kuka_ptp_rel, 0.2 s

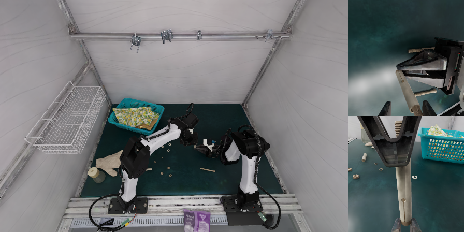R joints 9 123 30 76 -71 -20, 304 -89 56, 15 98 -10, 99 -15 6, 10. L joints -46 113 95 -50 13 -41, 297 -60 128, 10 -42 -90, -15 -90 41, 34. Camera -126 68 882, 65 -2 -76, -2 -100 1

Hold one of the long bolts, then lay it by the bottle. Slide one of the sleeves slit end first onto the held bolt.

R: PTP_REL {A1 -0.05, A2 -0.46, A3 -0.12, A4 -0.22, A5 -0.09, A6 -0.09}
R: GRIP(0.0)
L: PTP_REL {A1 0.49, A2 -0.78, A3 -1.53, A4 0.98, A5 0.40, A6 0.34}
L: GRIP(33.5)
